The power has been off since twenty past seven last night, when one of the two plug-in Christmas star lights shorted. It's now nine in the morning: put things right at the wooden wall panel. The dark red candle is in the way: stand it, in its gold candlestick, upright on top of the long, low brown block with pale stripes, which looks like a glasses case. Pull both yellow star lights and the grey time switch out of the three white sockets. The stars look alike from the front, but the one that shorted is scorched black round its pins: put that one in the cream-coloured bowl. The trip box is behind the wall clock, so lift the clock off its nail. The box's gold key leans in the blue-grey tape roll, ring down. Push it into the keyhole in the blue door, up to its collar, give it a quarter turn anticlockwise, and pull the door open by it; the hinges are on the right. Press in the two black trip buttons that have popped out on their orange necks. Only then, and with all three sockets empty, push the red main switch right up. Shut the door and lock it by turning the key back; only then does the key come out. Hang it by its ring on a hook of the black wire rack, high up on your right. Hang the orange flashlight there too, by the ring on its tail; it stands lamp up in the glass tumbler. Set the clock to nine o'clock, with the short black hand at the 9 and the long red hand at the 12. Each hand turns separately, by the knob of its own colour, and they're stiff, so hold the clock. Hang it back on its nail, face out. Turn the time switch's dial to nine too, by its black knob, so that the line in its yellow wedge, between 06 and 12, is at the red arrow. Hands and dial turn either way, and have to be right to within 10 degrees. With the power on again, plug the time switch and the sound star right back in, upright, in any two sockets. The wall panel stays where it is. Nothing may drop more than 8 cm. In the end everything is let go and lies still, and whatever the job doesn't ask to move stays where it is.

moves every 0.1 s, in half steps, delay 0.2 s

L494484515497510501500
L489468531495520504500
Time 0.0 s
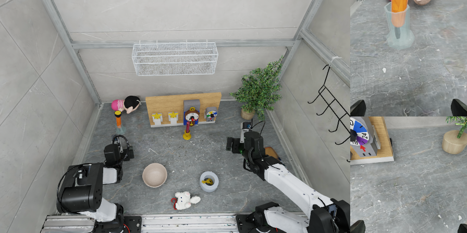C549 R576686371498554584600506499094 L426709374485549586599504515095

L479434561493540508490
L479402585492556509490
L481384597490574510486
L492390595480588511491
L503420580472590509489
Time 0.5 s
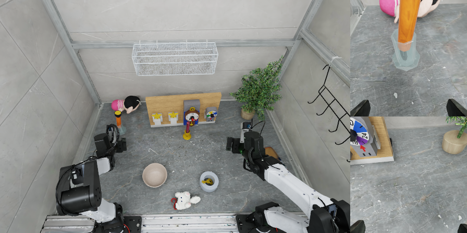C549 R576686371498554584600506499094 L417693388497550587600509498081

L511444562466588508493
L522468531467576502493
L523478513470564499500
L527500485475544495500
L527510476482528495500
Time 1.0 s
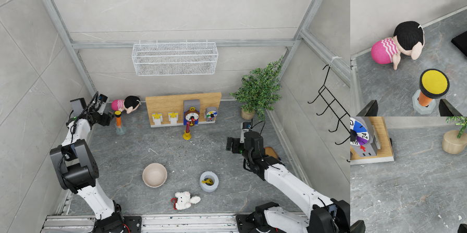C549 R576686371498554584600506499094 L411675409528560575588515455067

L526514471488516493500
L517504482494510494500
L512498491497508494500
L510496494499506495500
L508494498500506496500
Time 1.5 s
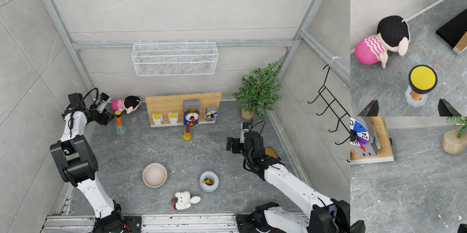C549 R576686371498554584600506499094 L414677406536565567583510445067

L503492502
L500494504
L498498503
hold
hold
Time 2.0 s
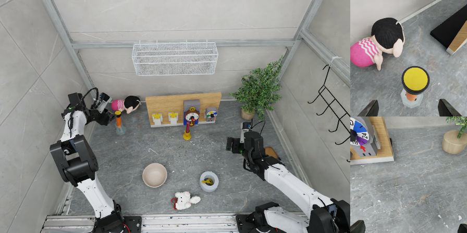C549 R576686371498554584600506499094 L415676406540564566582508443067

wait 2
L512506507502502501500
L524514514504506500500
L533524523504506500500
L537532528503506499500
L539540529
L532542528
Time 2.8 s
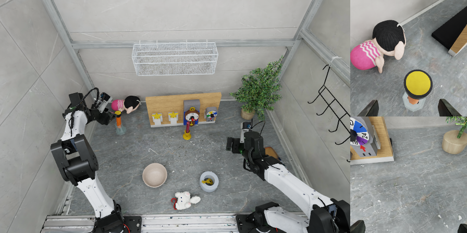C549 R576686371498554584600506499094 L418678409541563566580511441067

L520530518
L511522509
L505516503
L504514500
L505516499
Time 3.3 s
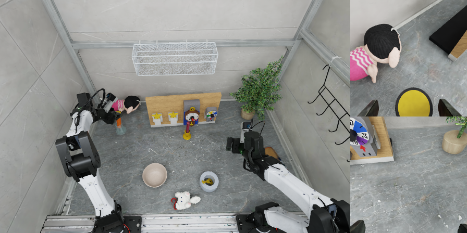C549 R576686371498554584600506499094 L420680412542562566579510440067

L505516499
L505514499
L504506500
hold
hold
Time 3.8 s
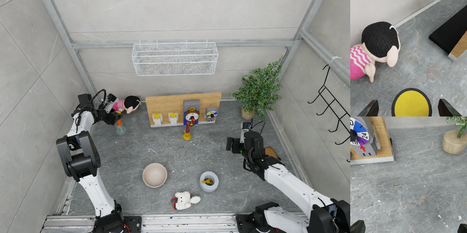C549 R576686371498554584600506499094 L421683412542563566580509440067

hold
hold
hold
L500498500502500501491
L498498499502500501491
L498496499502500501482
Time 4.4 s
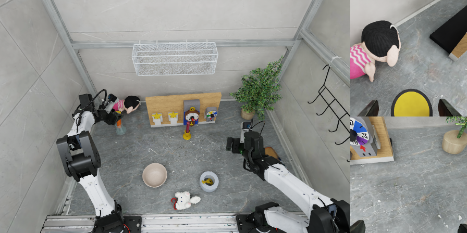C549 R576686371498554584600506499094 L421683412541563566580509441063

L500494500502500501482
L500492500502500501482
L500492500502500501482
L500494500502500501485
L500494500502500501486
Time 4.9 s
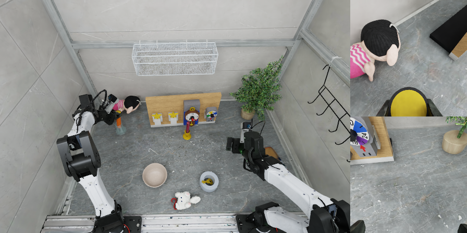C549 R576686371498554584600506499094 L421683412541563566580509441038

L500494500502500501491
L500494500502500501491
L500494500502500501491
L500494500
L500494500
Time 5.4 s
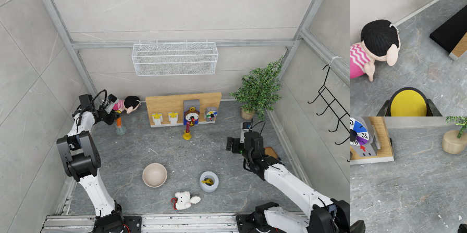C549 R576686371498554584600506499094 L421683412541563566580509441038

L500494500
L500494500
L500494500
L500494500
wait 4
R483494497498498512500 L502486501
R467486493494496522500 L503470502
R439474486490492542492 L505448503
R415456483488490558492 L506426501
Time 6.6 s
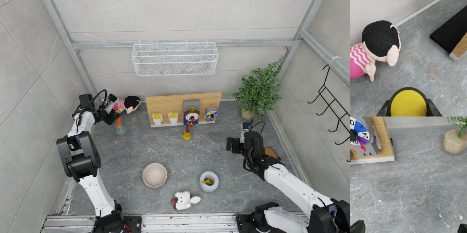C549 R575687371496556583600509499094 L421683412541563566580510441038

R397440482488490574490 L507410500
R388436478485490582494 L506404497
R385438471482488584490 L508408491499502497490
R383436470480488588493 L511418485499502497490
R382430472480488588490 L528452468504508498490
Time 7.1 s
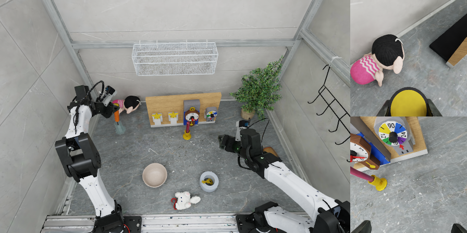C549 R557681367468556577588547503078 L421666414540561568580513441038

R383422475481488590493 L542478450510512499490
R382414481484488592490 L569492429525520501490
R381410482486490593493 L585490420542528503490
R381414482484490592490 L600480414562534505490
R385420480484490592493 L606466416574538508490
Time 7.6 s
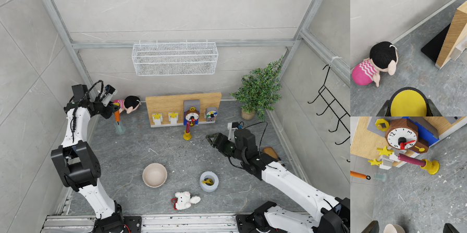C549 R535672362437541566554584499062 L430663400544558569577516438038

R395424481483490590491 L612458417583540508490
R402420483484490588494 L616452419586542510490
R420420486490494577494 L621452422589542510490
R437420489494496566500 L623452423589540510490
R468434495500500548500 L626452429591540511490
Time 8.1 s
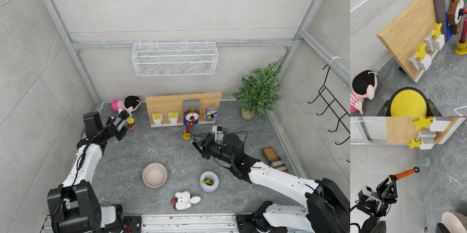C549 R512664356418513555506599486048 L456663376561526575559549435038

R490448501503502532500 L624452433590536508490
R501464503505504519500 L624450440590534508490
R501478503503504511500 L620452444591530506490
R501486503503504506500 L607452453588524504490
R502490501 L599462460581520503490
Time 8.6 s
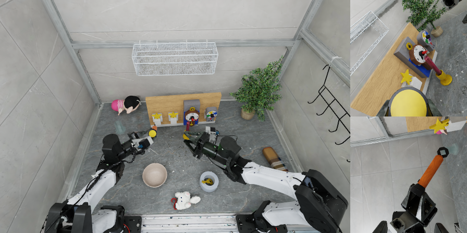C549 R509658356416500555491599486048 L482660360580499560539577449038

R502494501 L574466471568512502490
L557468477558508499490
L526476492540500498490
L510486503524494498490
L498494511513492498490
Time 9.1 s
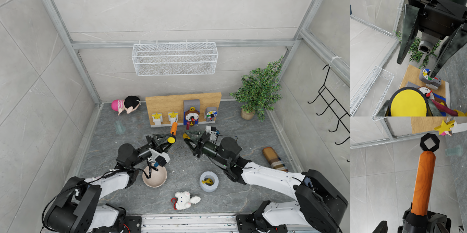C549 R509657356417498556488598487048 L499657351589481542531592475038

L498502512504492500490
L499508513502494501490
L499512513
L500512512
L499508509
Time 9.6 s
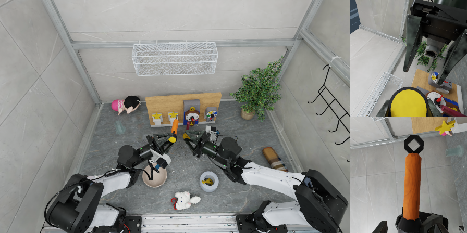C549 R509657356417498556488598487048 L499655352588477542532593482038

L500502504
hold
hold
hold
R485504510497498501500
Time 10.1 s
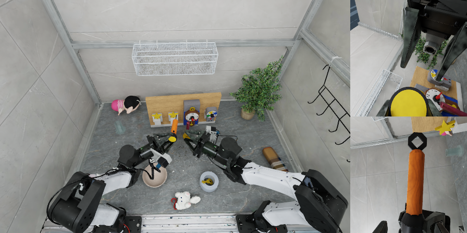C549 R509657356417498556488598487048 L498656353587478544532593482038

R471508518496496502500
R459504527496496507500
R453482530500496512500
R453460530505496515500
R455452527506498513500
R457454526506498513500
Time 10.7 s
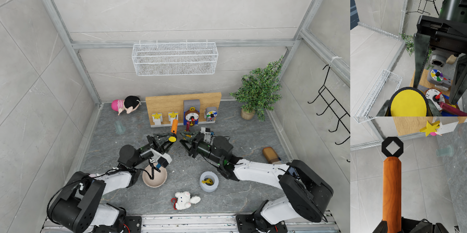C549 R503664361417503555491598481048 L498656353587478544532593482038

R457462526506498510500
R467464518506498510500 L507502492499506502490
R477472508503496506500 L508502491499508502490
R488478500 L504502493
R494476503
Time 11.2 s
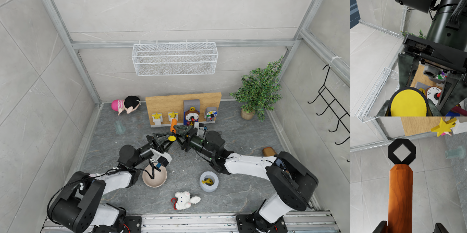C549 R497661365417499555488598483047 L499656353587478543532593482038

R494476503 L497500505
R494476503 L497500505
R495480501 L497498505
R497490501 L497498505
L497500505
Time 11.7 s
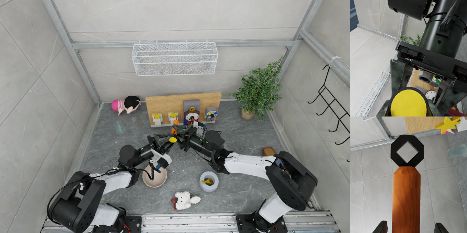C549 R496658365416497555486598484047 L499656352588478542532593482038

L497498505
L497498505
L498498503
hold
hold
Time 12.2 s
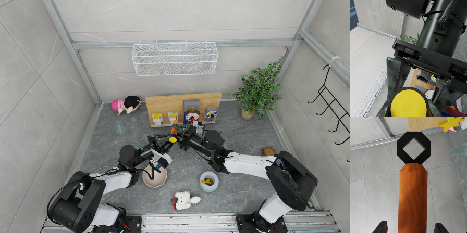C549 R496658365416497554486598484047 L499656353588479543532593481038

hold
hold
R500500500500502500491
R500500500500502500491
R500500500500502500482
R500500500500500500482
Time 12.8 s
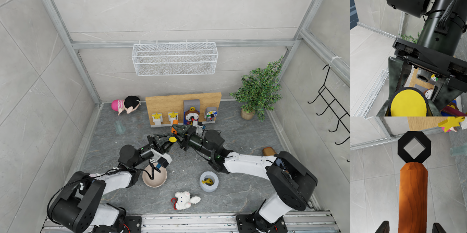C549 R496658365416497554486598484039 L499656353588478543532593481038

R500500500500500500482
R500500500500500500484
R500500500501500498485
R500500500501500498491
R500500500501500498491
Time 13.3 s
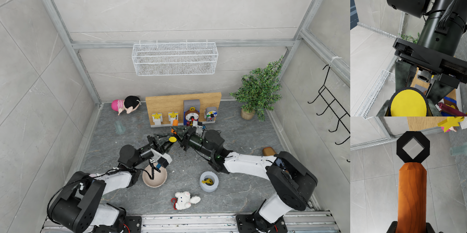C549 R496658365416497554486598484025 L499656353588478543532593481038

R500500500501500498491
hold
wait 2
L500498500500500500517
L500498500502500501517
L500500500500500500513
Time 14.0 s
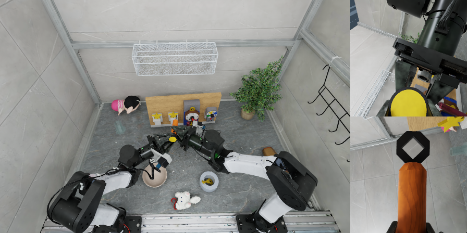C549 R496658365416497554486598484025 L499656353587478543532593481042

R501494498
R501492498
R501490498
R511488504 L481508489
R522486510 L461514480
R540486514501504498490 L445520471
R557486514500508493490 L441522466496502500500
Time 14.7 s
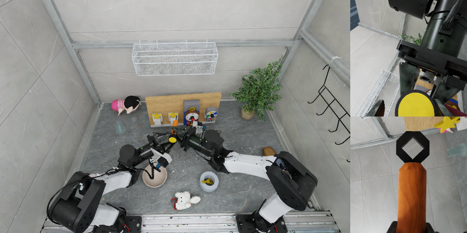C549 R496659365416499554488598483025 L497656353587478544533593482054

R590490512496520475490 L464518486485500494500
R615504508492528458490 L484516507476496489500
R643526508485540441490 L495520541458488481500
R659550513479548428490 L494528570443478474500
R666568517472552420490 L494534591431470467500
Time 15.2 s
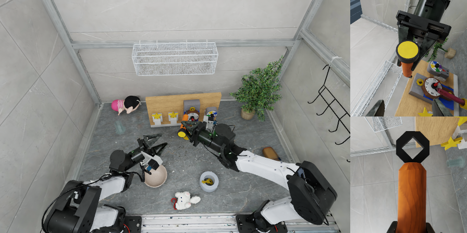C549 R512651368423506564496599487025 L489658352584478550537590477054

R672566518472554417490 L490538602427464463500
R678562515473556415490 L484548604423458461500
R684558509473556415490 L478556603423454461500
R687554504473556415490 L475564596427450458500
R691546501473556415490 L471572591429448459500
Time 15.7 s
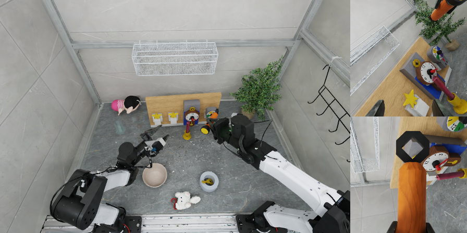C549 R542655373459540582532590472025 L488663370568487573561565455054

R691538497474556416490 L468580583432444458500
R694530496477558415490 L462578578436440459500
R691530497477558415490 L459580567442434457505
R691528497477558415490 L456582560445430459505
R692518495476558417490 L453584547451426460500
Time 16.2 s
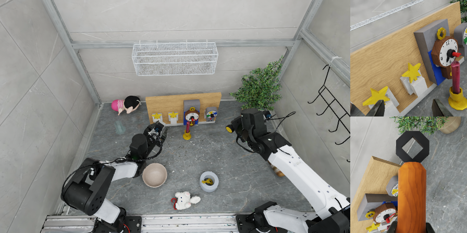C549 R575658375511556582556565448025 L484674386539507592587529461057

R690506494481558417490 L449582537459422463500
R688500495481558417490 L449574524467428469500
R682494496482556418490 L453564517474436476500
R676500495484556419490 L462544506483456486500
R671500492483556421490 L474528501491472492500
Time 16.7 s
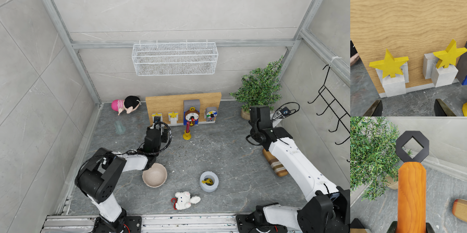C549 R613661377566545561555526421025 L477687394499527596600502500059

R646496491488548433490 L486520497495486497500
R621488493492540445490 L495514497496494500500
R588490491499526462490 L501512498
R566500489502518476490 L503512499
R541504489502510488490 L504508500
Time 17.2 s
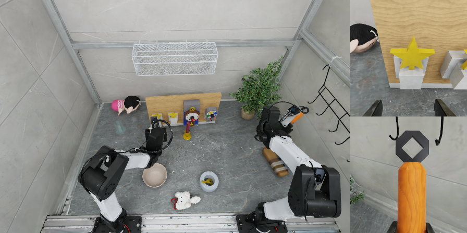C549 R636663378588523541541503409025 L474689394492530595600500509059

R524506491502508492490 L503506502
R512510491500506496490
R509516489497506498490
R509522489496506500490
R510524487496506500490
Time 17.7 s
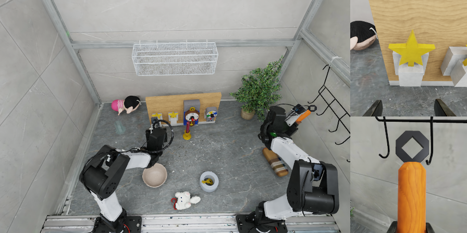C549 R640660378590516540540504408025 L475690394491531595600500509059

R509520489496506500490
R508512491496504500490
R503502495
hold
hold
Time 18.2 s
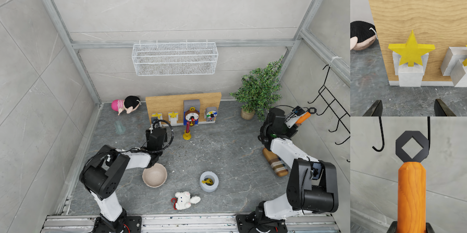C549 R641663377591517537538501407025 L475690394491531595600500509059

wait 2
R505502499
R512506495
R516508496
R517506498
R516504504
R515506506504496500490
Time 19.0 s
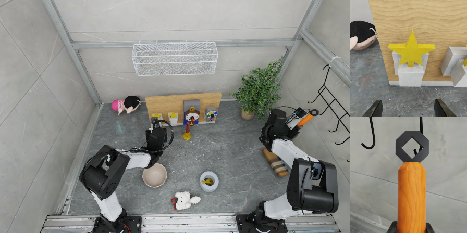C549 R644665375592517535535500406025 L475690394491531595600500509059

R508504509504494500490
R500504512502494501490
R498502512502494501490
R498502512502494501490
R498502512502494501490
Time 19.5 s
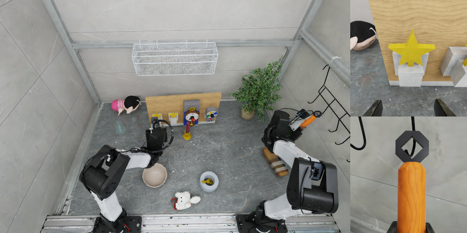C549 R646665374592516534535500406025 L475690394491531595600500509059

R496502511502494501490
R497502510
R499502506
hold
hold
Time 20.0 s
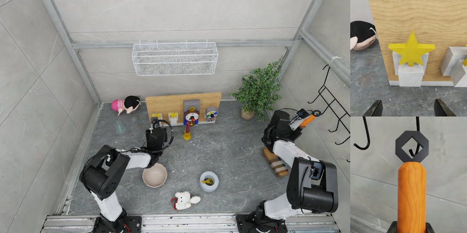C549 R646666375592517537537501407025 L475690394491531595600500509059

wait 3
R505504499
R507508500
R509510501
R509510501
R509508501
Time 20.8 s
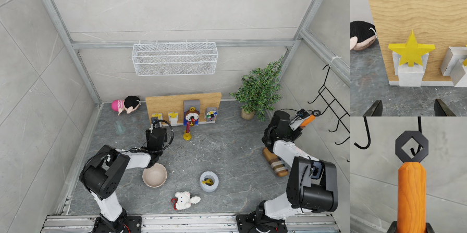C549 R647667376592517537537501407025 L475690394491531595600500509059

R511508502
R510510503
R510510503
R511510502
R511508502
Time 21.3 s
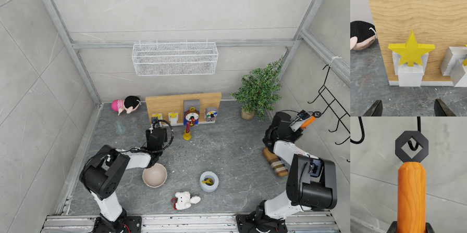C549 R649669376592517537537501407025 L475690394491531595600500509059

R511506502
R506506501
R503508499
R500508500
R500508500
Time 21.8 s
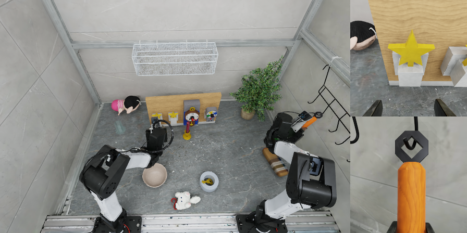C549 R650669376592516537537503407025 L475690394491531595600500509059

R500508500
R500508500
R500508500
R500508500
R500508500
R500508500
R501506498
R501506498
R501506498
R501506498
R501506498
R501506498
R501506498
R501506498
R501506498
R501506498
R500504500
R498504499
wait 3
R497502501497500501509
hold
hold
R498494503
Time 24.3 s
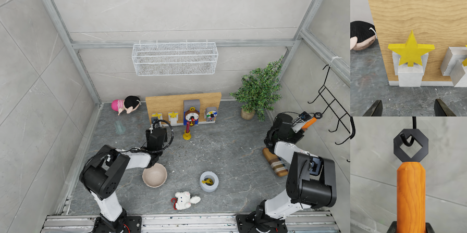C549 R651671375592517536536500407025 L475690394491531595600500509059

R498494503
R508500507504498498500
R519506511505498496500
R529510514506500494500
R530512515507500492500
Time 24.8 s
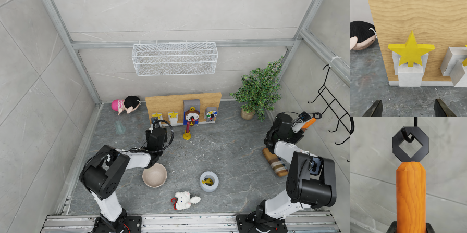C549 R652671376592517536536500407025 L475690394491531595600500509059

R521506512504498493500
R519504511503498495500
R517504510
R519506511503498495500
R516504509
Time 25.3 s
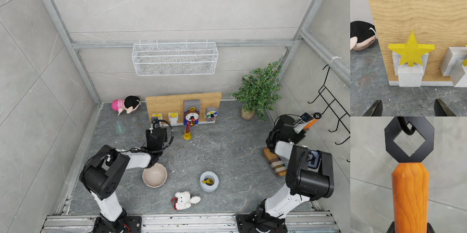C549 R657674378592513536536502407025 L475690394491531595600500509059

R516504509
R516504509
R517506510499500497500
R519506511
R513506510
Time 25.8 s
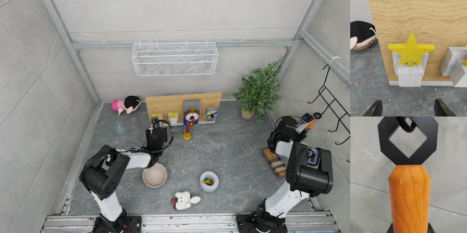C549 R660674379592511536536503407025 L475690394491531595600500509059

R509504508
R504504505
R504504505
R504504505
R504504505
R502504504
R501504503
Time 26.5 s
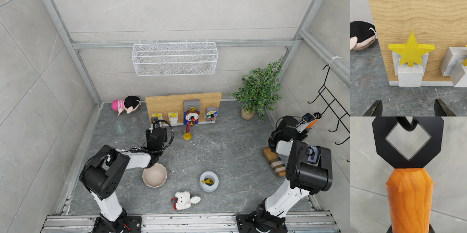C549 R661674380593510536536503407025 L475690394491531595600500509059

hold
hold
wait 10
R499502502498500499522
R500502500498500499521
R502490497504502498512
